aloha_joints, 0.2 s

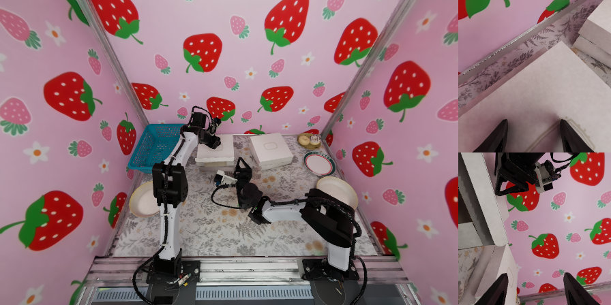R joints 59 115 59 64 53 -88, 373 41 203, 99 8 7, -6 -15 99, 60. L joints -10 132 124 -44 18 23, 572 161 145, 51 -40 -76, -62 -78 -1, 56. Camera -51 89 798, 64 -1 -77, -1 -100 0
[-0.169, 2.308, 2.157, -0.774, 0.315, 0.406, 0.59, 1.021, 2.014, 1.024, 1.118, 0.924, -1.534, 0.63]

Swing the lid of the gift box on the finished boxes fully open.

[-0.169, 2.330, 2.289, -0.911, 0.313, 0.408, 0.60, 0.994, 1.921, 0.919, 0.922, 1.021, -1.357, 0.63]
